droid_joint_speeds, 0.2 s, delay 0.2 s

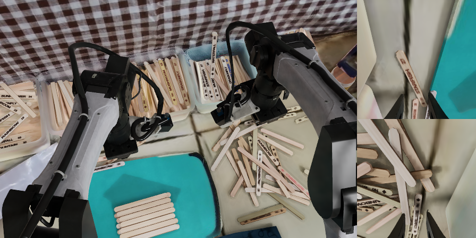R joints -3 136 112 -68 1 -102, 451 -253 35, -1 -1 -100, 99 16 -2, 26. L joints -21 143 125 -75 0 65, 443 63 30, -4 2 -100, -100 -7 3, 30. Camera 147 6 758, 42 -10 -90, -22 -97 1

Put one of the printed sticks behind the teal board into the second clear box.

[0.00, 0.00, 0.00, 0.00, 0.00, 0.00, 0.72, 0.00, 0.00, 0.01, 0.00, 0.00, 0.00, 0.68]
